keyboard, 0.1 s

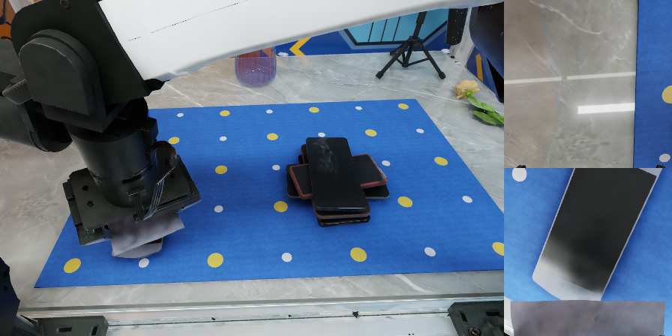R -144 304 229, -19 96 22, 87 6 50, 78. L -357 285 383, 1 100 8, 100 0 -4, 77. Camera 392, -2 70 72, 100 3 0

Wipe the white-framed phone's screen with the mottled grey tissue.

R> a8 f7 s1 x11 L> x1
